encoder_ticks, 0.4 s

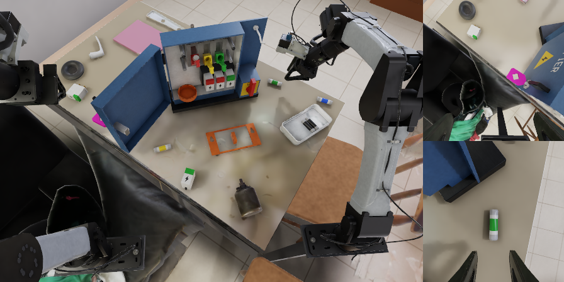R joints -2 135 117 -60 -27 -64, 507 -253 66, 20 45 -87, 91 -42 0, 38. L joints 13 76 98 -85 5 11, 266 359 304, 46 2 -89, 2 -100 -1, 92. Camera -60 53 693, 46 -5 -88, -6 -100 2
2024,3581,3381,1362,1738,1314,38,2201,2909,3166,1079,2108,2177,92

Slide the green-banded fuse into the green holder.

2036,3594,3327,1441,1741,1343,38,2201,2909,3166,1079,2108,2177,92
